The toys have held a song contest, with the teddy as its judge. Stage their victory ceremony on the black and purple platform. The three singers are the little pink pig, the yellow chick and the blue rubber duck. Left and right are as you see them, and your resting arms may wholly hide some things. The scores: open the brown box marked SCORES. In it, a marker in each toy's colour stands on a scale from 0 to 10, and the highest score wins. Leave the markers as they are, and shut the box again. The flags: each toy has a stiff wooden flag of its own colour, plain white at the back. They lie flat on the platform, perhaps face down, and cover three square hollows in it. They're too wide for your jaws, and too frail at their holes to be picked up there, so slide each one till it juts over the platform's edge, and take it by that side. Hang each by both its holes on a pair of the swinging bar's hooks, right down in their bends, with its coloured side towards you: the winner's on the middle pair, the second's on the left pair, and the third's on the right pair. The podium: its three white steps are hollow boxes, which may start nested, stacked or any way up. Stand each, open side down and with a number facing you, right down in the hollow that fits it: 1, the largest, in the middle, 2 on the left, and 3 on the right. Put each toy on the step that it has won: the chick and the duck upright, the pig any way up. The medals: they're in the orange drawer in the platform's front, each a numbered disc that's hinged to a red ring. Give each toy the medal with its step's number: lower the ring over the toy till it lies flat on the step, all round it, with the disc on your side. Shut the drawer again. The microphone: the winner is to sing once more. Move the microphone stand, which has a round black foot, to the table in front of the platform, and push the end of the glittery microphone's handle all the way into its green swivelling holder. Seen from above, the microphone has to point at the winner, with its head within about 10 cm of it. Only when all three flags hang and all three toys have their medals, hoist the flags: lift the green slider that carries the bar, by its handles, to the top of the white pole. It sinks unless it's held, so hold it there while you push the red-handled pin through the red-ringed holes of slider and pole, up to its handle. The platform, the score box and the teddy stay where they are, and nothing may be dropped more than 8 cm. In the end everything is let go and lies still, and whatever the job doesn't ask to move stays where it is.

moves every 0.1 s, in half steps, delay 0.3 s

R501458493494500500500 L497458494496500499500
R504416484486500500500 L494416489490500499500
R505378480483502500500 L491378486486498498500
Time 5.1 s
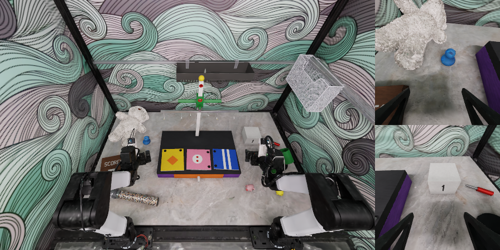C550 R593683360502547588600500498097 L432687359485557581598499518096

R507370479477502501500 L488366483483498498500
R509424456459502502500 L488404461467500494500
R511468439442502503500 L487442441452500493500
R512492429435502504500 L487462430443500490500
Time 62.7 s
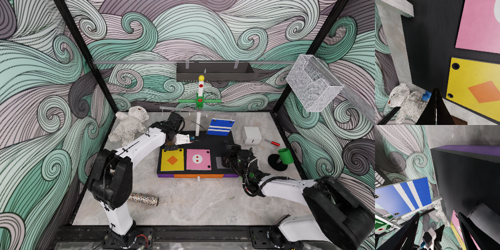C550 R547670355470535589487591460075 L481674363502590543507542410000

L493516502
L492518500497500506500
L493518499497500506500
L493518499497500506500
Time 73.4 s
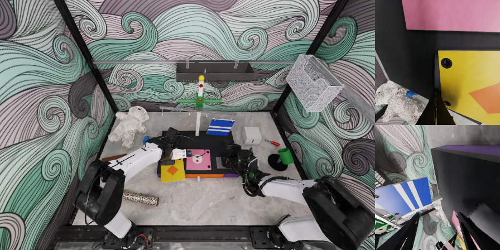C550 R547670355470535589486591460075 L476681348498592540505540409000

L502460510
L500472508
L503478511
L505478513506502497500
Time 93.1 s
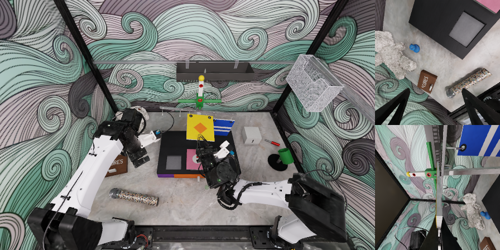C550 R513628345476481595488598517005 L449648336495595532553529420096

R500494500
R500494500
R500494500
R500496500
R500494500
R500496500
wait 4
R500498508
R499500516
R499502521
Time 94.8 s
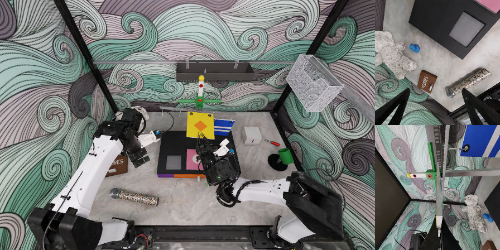C550 R513628347477479595488598518005 L449648336495595532553529420096

R495510509
R497510509
R499510507
R499508507
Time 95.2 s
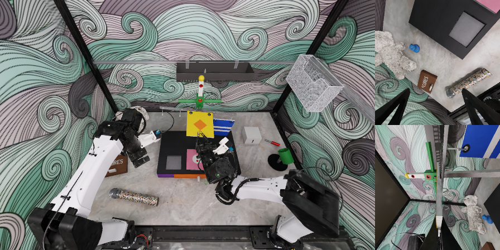C550 R513629349476480595489598518005 L449648336495595532553529420096

R499504504
hold
R500496500499498504497
R500496500499498504497
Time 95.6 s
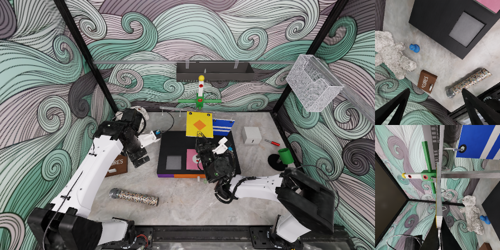C550 R513631350476480595490598518005 L449648336495595532553529420096

hold
hold
hold
hold
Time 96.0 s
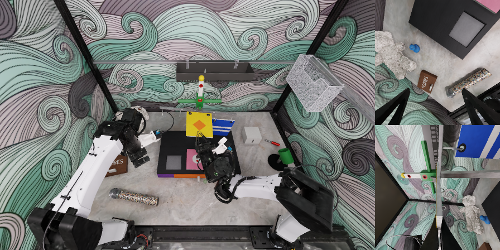C550 R513631351476480595490598518005 L449648336495595532553529420096

hold
hold
hold
R501496499
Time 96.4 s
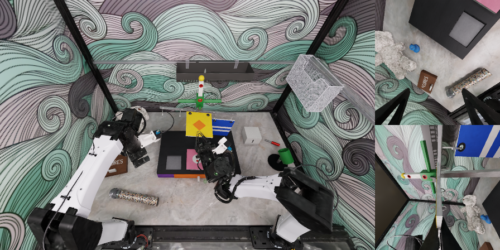C550 R512631351475480595489598518005 L449648336495595532553529420096

R501496499
R503494500
R501494499
R503498500
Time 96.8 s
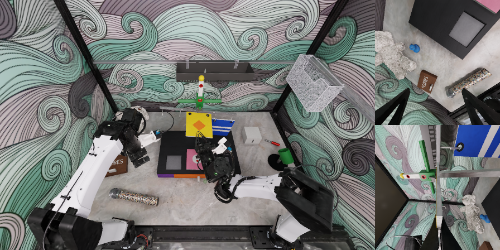C550 R512631351475481595489598517005 L449648336495595532553529420096

R500502500
R500506500
R500510500500500503497
R500516503
R499520504
R497526506
R497530506
R499524504
R500518503
R500514500
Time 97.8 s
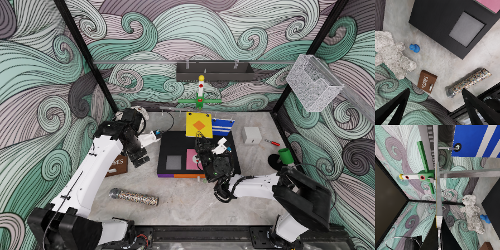C550 R512632351476481595488598517005 L449648336495595532553529420096

R500514500
R500512500
R500512500
R500514500
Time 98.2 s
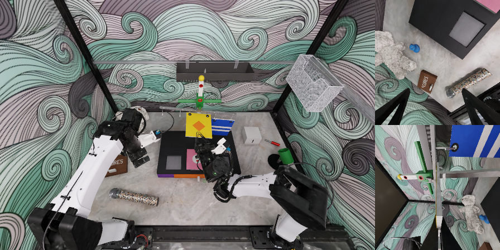C550 R512634352476481595488598517005 L449648336495595532553529420096

R500514500
R500514500
R500514500
R500512500
R500512500
R501510499
R501508499
R501510499
R501510499
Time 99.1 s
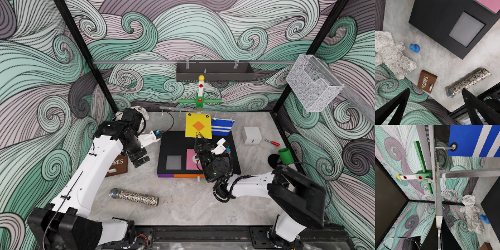C550 R512634352476480595487598517005 L449648336495595532553529420096

R501510499
R501510499
R501510499
R501510499
R501510499
R500508500
R500506500
R500506500
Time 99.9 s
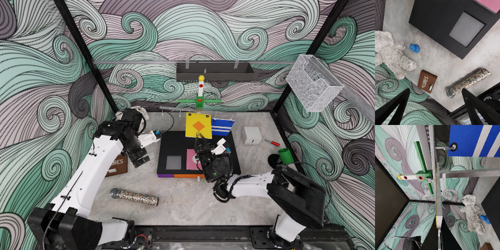C550 R512634352476480595487598517005 L449648336495595532553529420096

R500504500
R500506500
R500504500
R500504500
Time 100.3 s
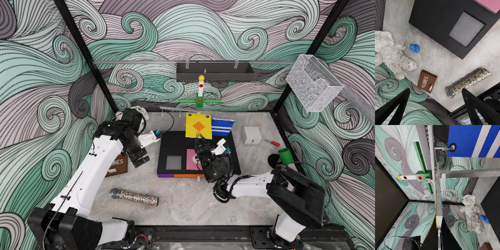C550 R512635352476480595487598517005 L449648336495595532553529420096

R500504500
R500504500
R500504500
R500504500
R499506504
R499508510
R499510516
R498510520
R498506514500500500514
R497506511500500500511
R497504509499500499508
R497496506
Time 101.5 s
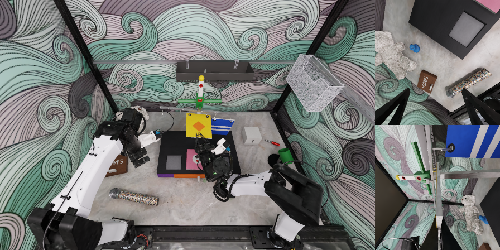C550 R512636353475480595487598518005 L449648336495595532553529420096

R496494504
R497494503
R495508511490500502514
R493522519482500502514
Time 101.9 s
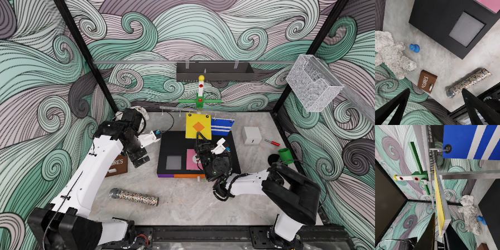C550 R512637354475480595488598517016 L449648336495595532553529420096

R492534526483502500517
R491534530487502502509
R491534533494502503512
R490538534496500502508
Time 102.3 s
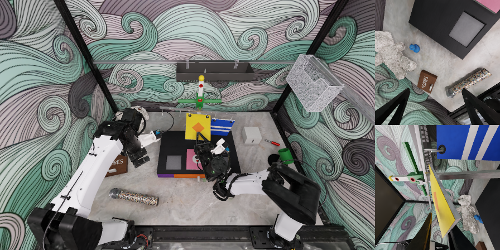C550 R512640355474485595488599513031 L449648336495595532553529420096

R491528536499500504511
R490512537503498508507
R490502540504498510510
R488500541507498510507
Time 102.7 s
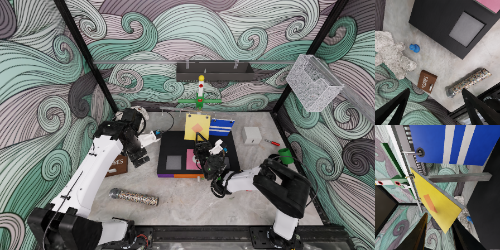C550 R512649359475491596492599507046 L449648336495595532553529420096

R491508536500500508515
R491516530495500509511
R492518500490500507514
R492524479486500506508
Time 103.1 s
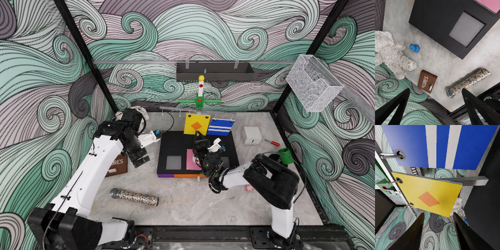C550 R511654365475491596491599507059 L449648336495595532553529420096

R494522478489500503505
R496514466490500502500
R496498463
R499490460
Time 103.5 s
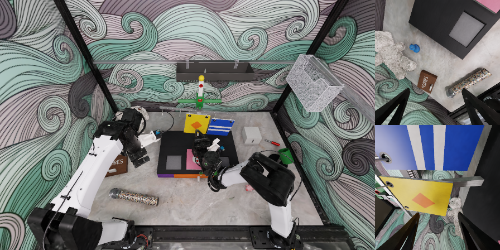C550 R511658366475494597489599503075 L449648336495595532553529420096

R501480465502504504500
R502474472503504506500
R502472474504506507500
R504470479504504507500
